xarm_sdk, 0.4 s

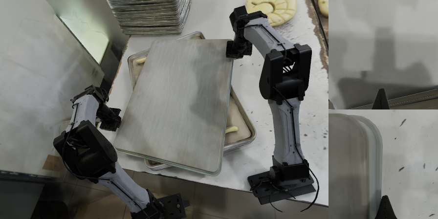R 534 -298 89, 29 -7 -95, -43 -90 -7, 0. L 378 329 70, -4 3 -100, 90 -44 -5, 0. Camera 1 22 732, 50 10 -86, -22 -95 -24
right.set_servo_cartesian([533.8, -298.1, 89.2, -176.0, -17.0, -26.4])
right.set_gripper_position(0)
left.set_servo_cartesian([377.6, 328.6, 70.1, -177.2, -0.7, 64.1])
left.set_gripper_position(0)

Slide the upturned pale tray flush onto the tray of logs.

right.set_servo_cartesian([543.9, -289.3, 72.9, -174.4, -16.8, -24.7])
left.set_servo_cartesian([373.6, 320.2, 69.7, -177.8, 1.7, 65.1])
